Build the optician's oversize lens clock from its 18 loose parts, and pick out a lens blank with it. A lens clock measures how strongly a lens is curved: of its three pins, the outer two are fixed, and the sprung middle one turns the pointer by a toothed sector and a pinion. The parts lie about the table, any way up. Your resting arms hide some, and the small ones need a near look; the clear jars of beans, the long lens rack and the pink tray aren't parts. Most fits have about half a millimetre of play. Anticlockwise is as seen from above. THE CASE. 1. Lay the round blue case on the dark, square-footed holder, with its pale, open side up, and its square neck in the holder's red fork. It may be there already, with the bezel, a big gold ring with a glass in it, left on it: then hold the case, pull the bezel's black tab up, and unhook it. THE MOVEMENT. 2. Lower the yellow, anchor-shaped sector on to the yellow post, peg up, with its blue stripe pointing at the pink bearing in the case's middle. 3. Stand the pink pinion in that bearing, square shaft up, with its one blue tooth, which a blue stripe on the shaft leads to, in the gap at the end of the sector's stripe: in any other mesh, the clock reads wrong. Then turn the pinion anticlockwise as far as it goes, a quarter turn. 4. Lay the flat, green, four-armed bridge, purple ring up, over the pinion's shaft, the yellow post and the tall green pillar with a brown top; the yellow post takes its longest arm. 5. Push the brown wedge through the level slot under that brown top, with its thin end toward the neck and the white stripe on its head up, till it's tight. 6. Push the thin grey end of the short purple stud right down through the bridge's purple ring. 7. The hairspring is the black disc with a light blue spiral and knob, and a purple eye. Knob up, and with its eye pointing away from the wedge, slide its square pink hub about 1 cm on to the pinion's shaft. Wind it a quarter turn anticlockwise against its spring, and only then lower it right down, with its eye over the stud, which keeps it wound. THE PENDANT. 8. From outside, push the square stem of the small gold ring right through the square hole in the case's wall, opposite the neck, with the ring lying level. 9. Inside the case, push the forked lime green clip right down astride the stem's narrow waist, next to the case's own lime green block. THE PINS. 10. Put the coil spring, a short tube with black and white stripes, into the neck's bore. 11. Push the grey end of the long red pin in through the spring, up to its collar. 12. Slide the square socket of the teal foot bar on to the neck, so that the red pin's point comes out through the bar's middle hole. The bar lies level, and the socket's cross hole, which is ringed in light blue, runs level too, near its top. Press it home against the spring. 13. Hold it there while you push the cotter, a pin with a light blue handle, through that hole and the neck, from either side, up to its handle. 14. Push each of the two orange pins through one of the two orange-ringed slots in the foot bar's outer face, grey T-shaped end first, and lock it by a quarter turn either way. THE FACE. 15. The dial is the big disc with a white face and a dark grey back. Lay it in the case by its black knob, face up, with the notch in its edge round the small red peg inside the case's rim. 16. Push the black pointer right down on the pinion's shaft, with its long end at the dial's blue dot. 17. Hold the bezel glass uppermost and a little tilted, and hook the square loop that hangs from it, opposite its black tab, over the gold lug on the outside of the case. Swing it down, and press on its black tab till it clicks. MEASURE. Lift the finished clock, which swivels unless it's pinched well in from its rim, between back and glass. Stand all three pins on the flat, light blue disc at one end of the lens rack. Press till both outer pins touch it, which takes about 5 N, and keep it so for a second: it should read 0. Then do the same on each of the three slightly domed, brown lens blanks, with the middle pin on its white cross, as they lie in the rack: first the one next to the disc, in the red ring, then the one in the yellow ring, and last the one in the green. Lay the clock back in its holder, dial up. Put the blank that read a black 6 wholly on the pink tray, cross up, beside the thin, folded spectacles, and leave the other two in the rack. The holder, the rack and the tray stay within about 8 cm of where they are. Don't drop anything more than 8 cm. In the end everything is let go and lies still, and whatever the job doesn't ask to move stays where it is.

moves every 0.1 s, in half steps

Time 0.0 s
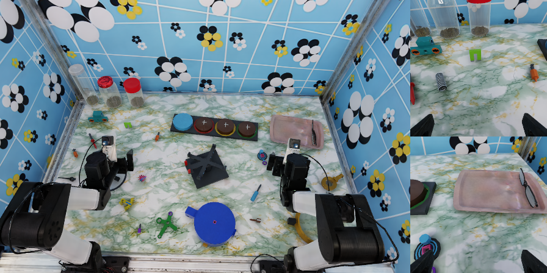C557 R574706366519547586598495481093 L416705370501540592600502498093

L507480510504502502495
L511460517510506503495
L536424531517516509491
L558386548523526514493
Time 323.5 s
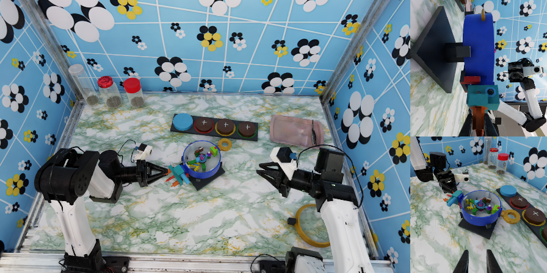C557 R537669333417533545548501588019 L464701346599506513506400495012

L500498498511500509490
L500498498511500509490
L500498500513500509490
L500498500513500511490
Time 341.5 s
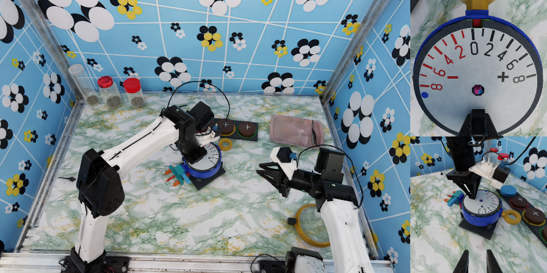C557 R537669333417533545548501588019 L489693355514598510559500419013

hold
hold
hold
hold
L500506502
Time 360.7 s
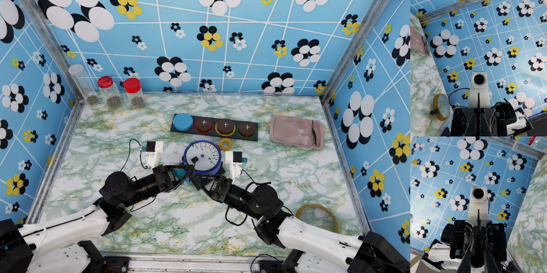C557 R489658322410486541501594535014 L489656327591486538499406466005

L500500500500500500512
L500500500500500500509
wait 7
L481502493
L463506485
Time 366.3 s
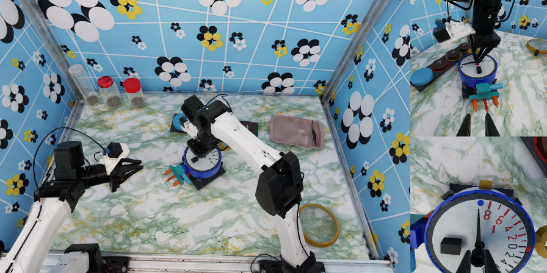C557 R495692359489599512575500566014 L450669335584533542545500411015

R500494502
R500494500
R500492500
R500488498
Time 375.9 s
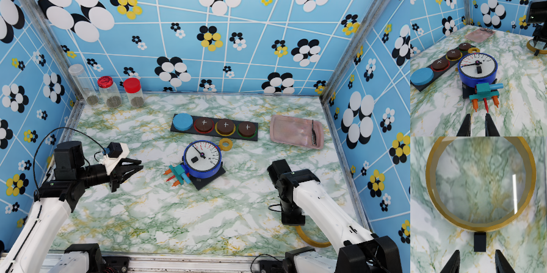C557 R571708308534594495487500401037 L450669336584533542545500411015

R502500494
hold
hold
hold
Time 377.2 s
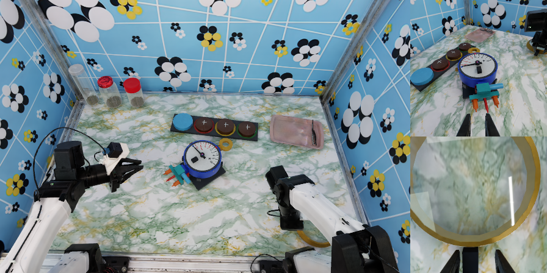C557 R572715306535593492486496401037 L450669336584533542545500411015

R493522517506498504500
R493520515506498504500
R493516515506498504500
R495510514506498504500
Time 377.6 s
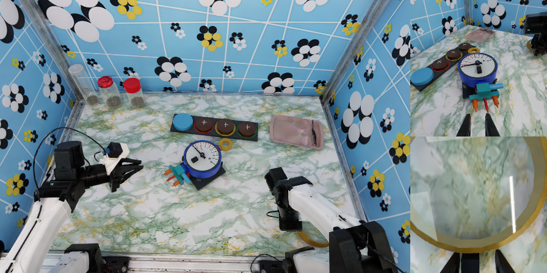C557 R572718306535593492486497401037 L450669336584533542545500411015

R495506514506498504500
R495504512504498504500
R495504510
R495504510
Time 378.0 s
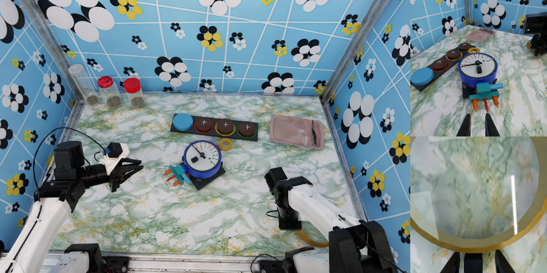C557 R572718307535594494486498401037 L450669336584533542545500411015

R495504508
R496502504
R496502502
hold
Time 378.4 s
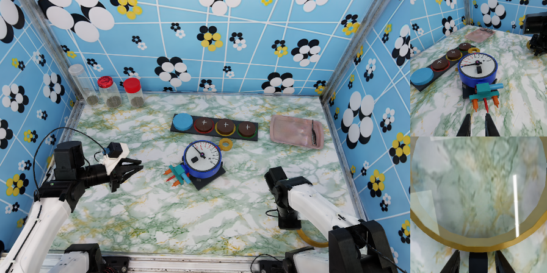C557 R571719308534594495487499401037 L450669336584533542545500411015

hold
R498500498500500502463
R498500498500502502463
R500500498500502500483
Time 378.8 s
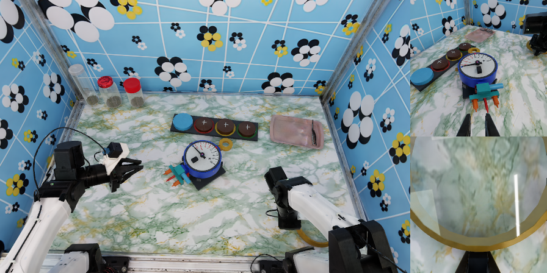C557 R571719308534594495488499401016 L450669336584533542545500411015

R500500498500502500485
R500500498500502500485
R500500498500502500485
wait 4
R500480498
R500460498
R495438508498492502490
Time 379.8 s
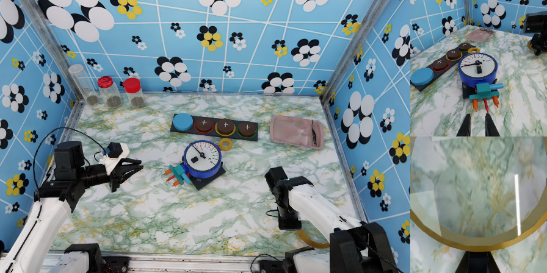C557 R571717307533594494487499401016 L450669336584533542545500411015

R490422521498484502490
R475416542492460505490
R462416553486438507490
R447418562483420507490
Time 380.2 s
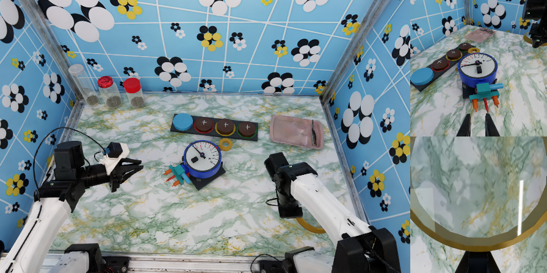C557 R566705315529596500502499400016 L450669336584533542545500411015

R441422565481412509490
R436426561481408507490
R434428559481408507490
R430434555483406507490
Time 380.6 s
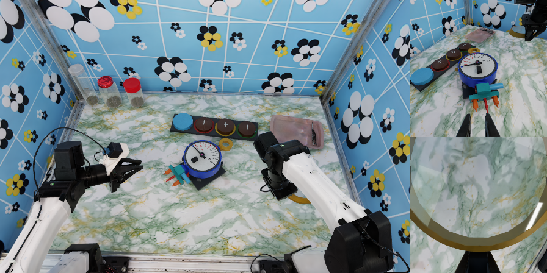C557 R557695325524597504537495407016 L450669336584533542545500411015

R428438554485406507490
R424444550488404507490
R420446550490404507490
R417452546492404507490
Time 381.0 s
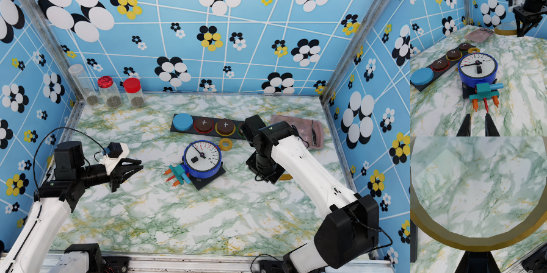C557 R544685335516598508577493436016 L450669336584533542545500411015

R415456547492404507490
R413464543494404506490
R411466541496404506490
R408472535498404506490
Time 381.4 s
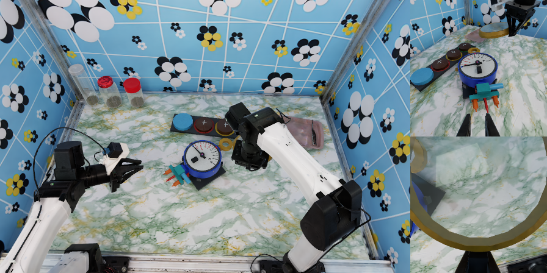C557 R531680342508599509597494475016 L450669336584533542545500411015

R406474533501404508490
R404478529503404508490
R402482528505404508490
R402484524507406508490
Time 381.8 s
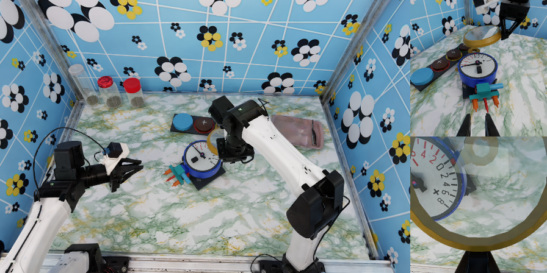C557 R517678346501599510598498518016 L450669336584533542545500411015

R401486520509408509490
R417496514504422506490
R433504513498436504490
R455514511494456498490
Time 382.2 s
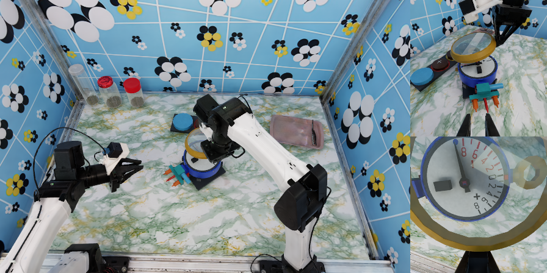C557 R508679347496600509588499548016 L450669336584533542545500411015

R471520508490470497490
R480512502494480496490
R482502501498486500490
R482492503502488504490
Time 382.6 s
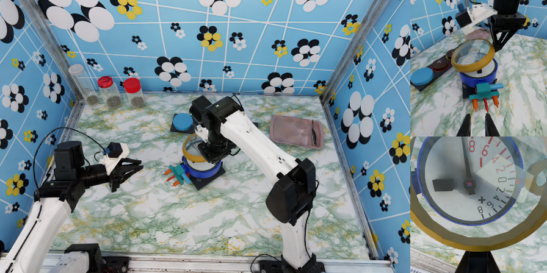C557 R506682347500600502583499555016 L450669336584533542545500411015

R480490506504490506490
R481490507504490506490
R481492507504492506490
R483494507504494504490
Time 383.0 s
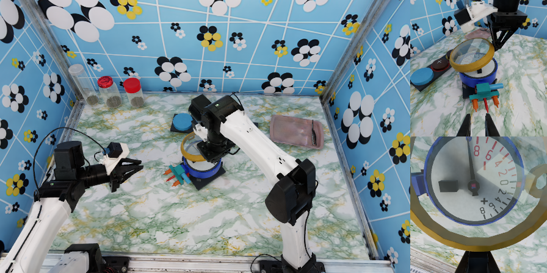C557 R505681347498600504582500557016 L450669336584533542545500411015

R488500503
R494502502
R498502504
R498500504
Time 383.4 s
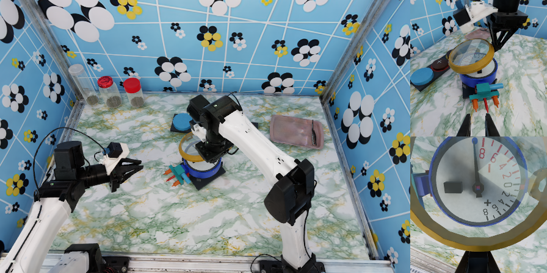C557 R504681347498600504581500559016 L450669336584533542545500411015

R498500504
hold
R500508502
R500514502
R502522502
R504526498
